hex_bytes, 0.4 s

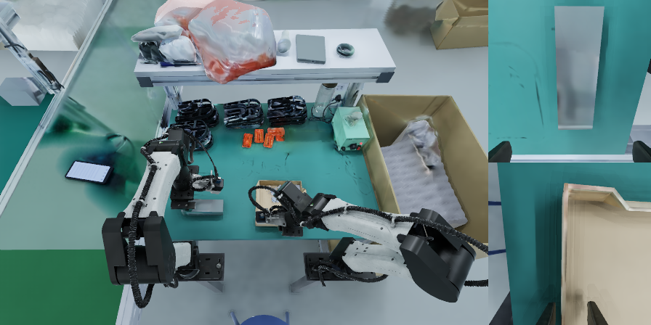R 109 821 253, -29 95 14, 3 -14 99, 25. L -183 729 317, 2 100 -1, 0 -1 -100, 92. Camera 844, -1 86 51, 100 2 0

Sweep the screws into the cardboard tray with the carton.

7FB7FF7FF80C8097FE8C480080080080080080002C
